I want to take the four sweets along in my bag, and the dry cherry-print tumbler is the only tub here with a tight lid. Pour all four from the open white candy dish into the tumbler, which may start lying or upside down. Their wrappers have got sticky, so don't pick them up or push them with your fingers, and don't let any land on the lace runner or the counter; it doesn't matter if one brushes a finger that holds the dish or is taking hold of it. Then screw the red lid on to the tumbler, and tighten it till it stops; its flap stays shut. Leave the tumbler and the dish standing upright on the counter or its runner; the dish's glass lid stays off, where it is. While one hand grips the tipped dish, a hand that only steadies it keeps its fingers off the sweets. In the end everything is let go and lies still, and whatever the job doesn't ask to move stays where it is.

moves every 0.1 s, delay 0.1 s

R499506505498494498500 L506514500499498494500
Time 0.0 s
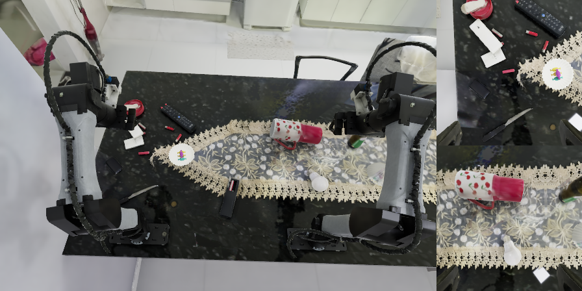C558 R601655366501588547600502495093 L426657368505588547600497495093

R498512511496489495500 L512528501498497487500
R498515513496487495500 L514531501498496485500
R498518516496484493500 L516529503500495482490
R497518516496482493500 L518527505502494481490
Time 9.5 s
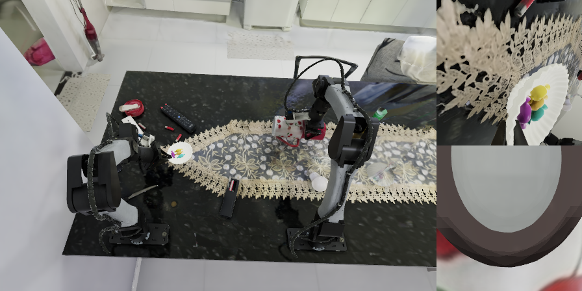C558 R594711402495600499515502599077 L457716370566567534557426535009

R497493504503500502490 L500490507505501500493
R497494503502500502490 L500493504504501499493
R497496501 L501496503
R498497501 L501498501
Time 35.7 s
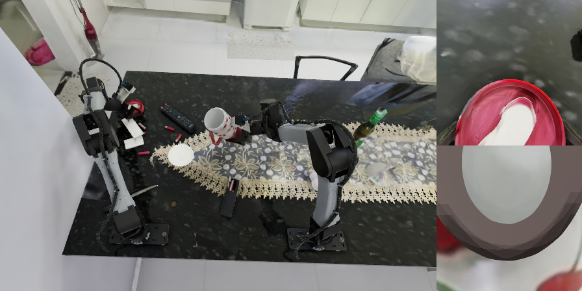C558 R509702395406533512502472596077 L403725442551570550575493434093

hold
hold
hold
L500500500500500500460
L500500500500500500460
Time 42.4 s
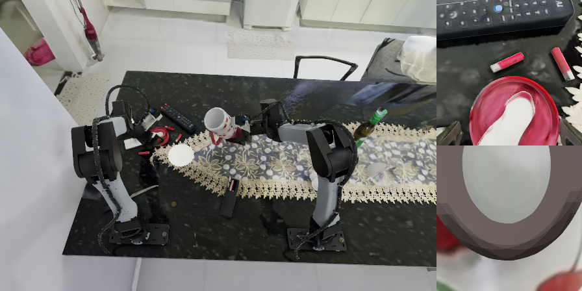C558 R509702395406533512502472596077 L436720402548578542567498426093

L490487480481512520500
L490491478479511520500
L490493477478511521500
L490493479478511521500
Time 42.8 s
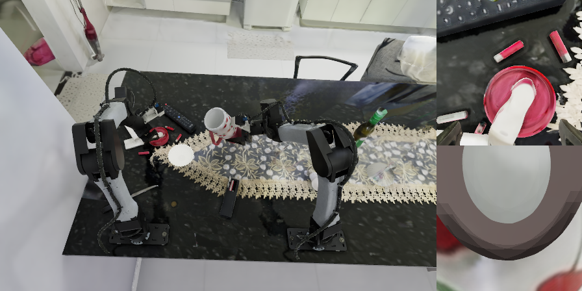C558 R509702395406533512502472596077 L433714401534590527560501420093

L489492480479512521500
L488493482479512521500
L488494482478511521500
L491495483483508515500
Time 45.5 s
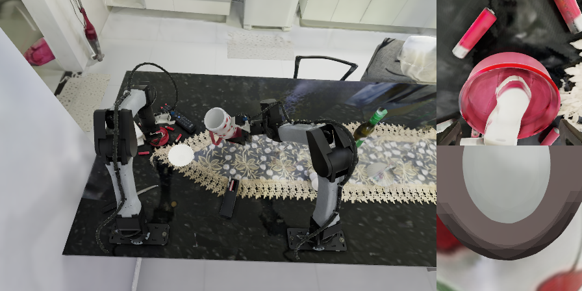C558 R509702395406533512502472596077 L433721399505600497544495410093

L508510505
L507508507
L507507507
L505507506
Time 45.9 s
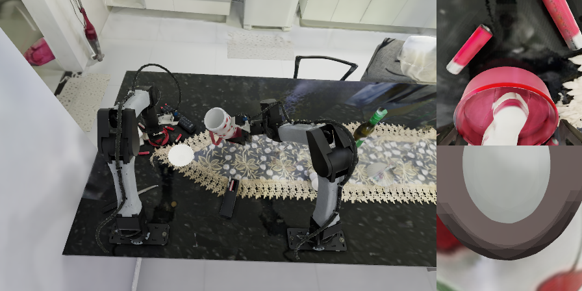C558 R509702395406533512502472596077 L436723400505600496544494410093

L502506504
L500505503
L500505503
L500505503
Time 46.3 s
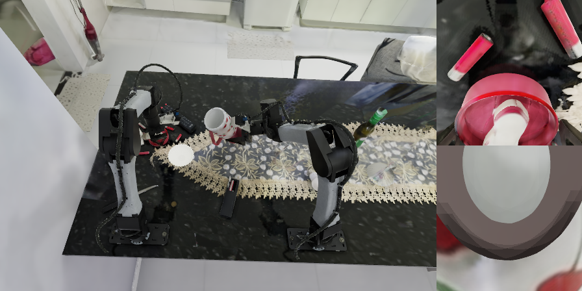C558 R509702395406533512502472596077 L437724400505600496544495410093

L500505503
L500504503
L500503502
L500501502
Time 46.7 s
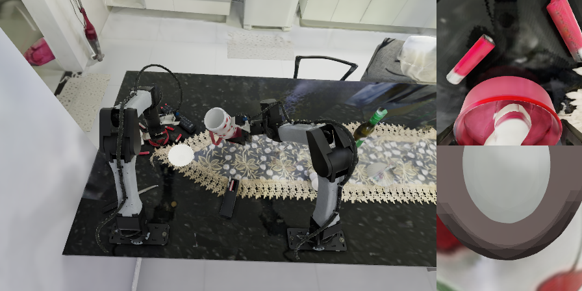C558 R509702395406533512502472596077 L437725401505600496545494411093

hold
hold
hold
hold
L500500500500500499460
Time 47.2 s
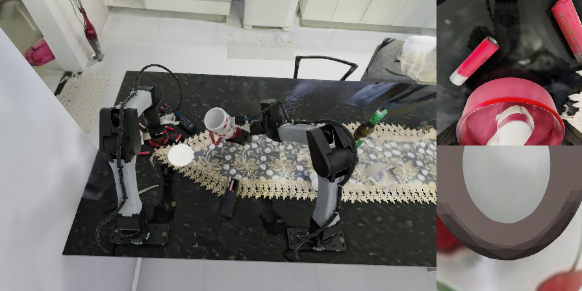C558 R509702395406533512502472596077 L437725401505600497546495411093

L500500500500500499460
L500500500500500500460
L500500500500501500460
L500500500500500500460
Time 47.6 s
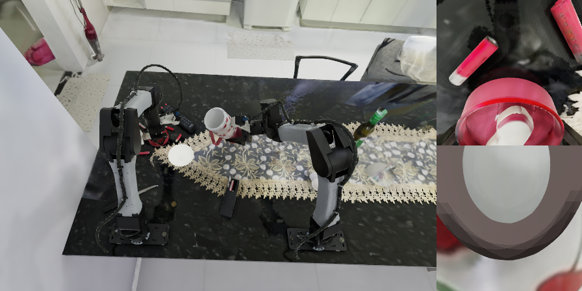C558 R509702395406533512502472596077 L437725401505600496546495411088

L500493500
L500486500
L500468500
L500454497
L500462494
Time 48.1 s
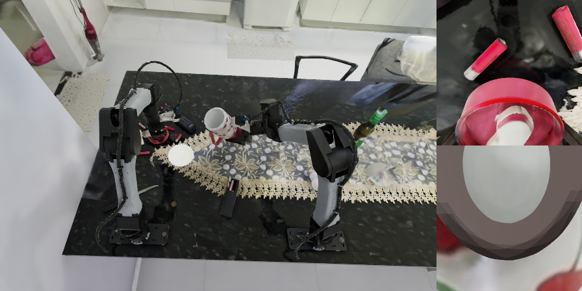C558 R509702395406533512502472596077 L437720403505600498546496411088

L500476489
L500488486496500500490
L500490488
L500490492
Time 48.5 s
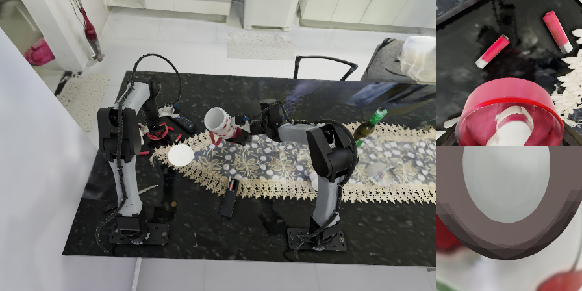C558 R509702395406533512502472596077 L437715403505600497546495411088

L500490494
L500490496
L500490498
L500492499
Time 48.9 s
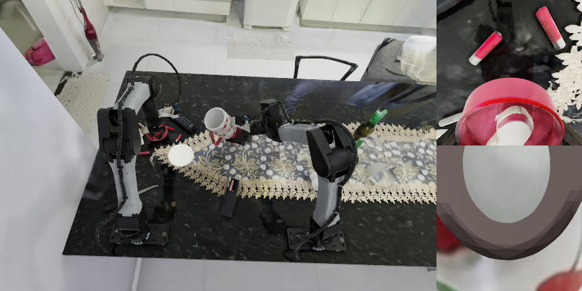C558 R509702395406533512502472596077 L437714401505600495546493411088

L500495500
hold
hold
hold
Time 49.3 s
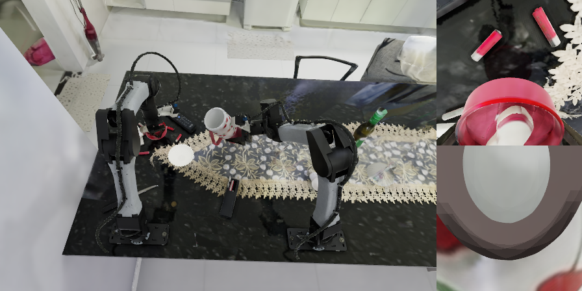C558 R509702395406533512502472596077 L437712401505600496546494411088

L513483496504496497490
L526465492508492495490
L539449487511489492490
L546443485511488489490
L548447483509487487490
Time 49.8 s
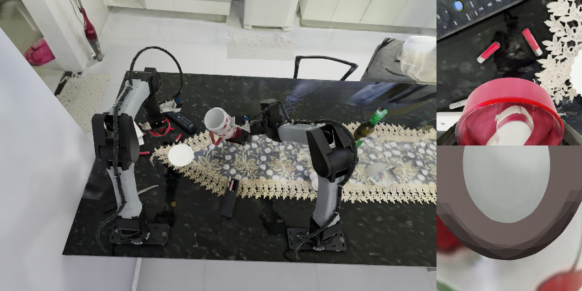C558 R509702395406533512502472596077 L444700399509599506551501414088

L546455482506486486490
L547458483505487486490
L549455485505488485490
L552452486505489484490
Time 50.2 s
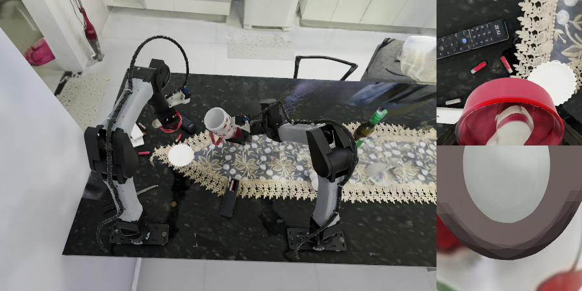C558 R509702395406533512502472596077 L458684393519597516560501420088

L552452486505489482490
L554455484504491481490
L555458483502492481490
L558459484501493481490
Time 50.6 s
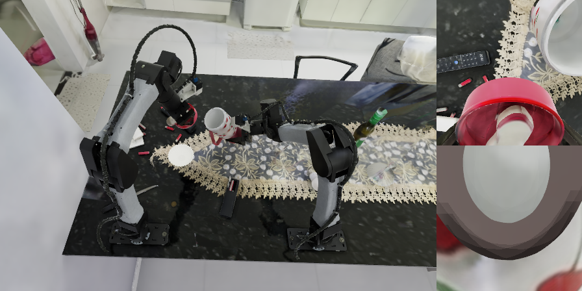C558 R509702395406533512502472596077 L475669386533592523565496424088

L560461485500494480490
L542475491499495485490
L523487498499496490490
L509496503499497495490
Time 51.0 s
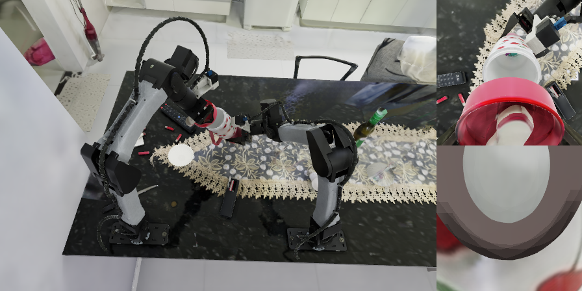C558 R509702395406533512502472596077 L491659380546586524566485426088

L504497506501497497490
L504497507502498497490
L504497508502499497490
L504497508503500498490
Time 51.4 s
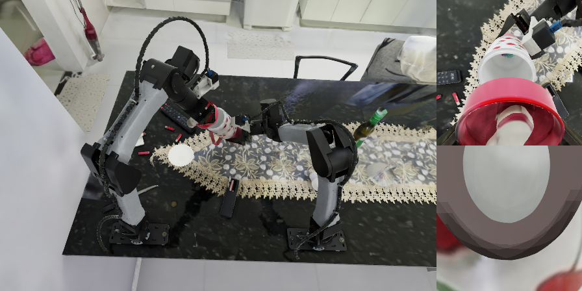C558 R509702395406533512502472596077 L491658379547585523567483428088

L503497507503500498490
L502498506
L501499504
L500500502
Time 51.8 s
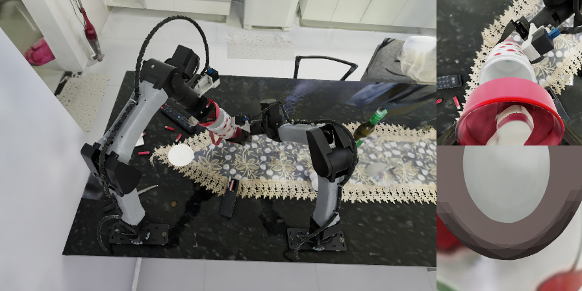C558 R509702395406533512502472596077 L492658381548584525567483428088

hold
hold
hold
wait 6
L503506506499505501509
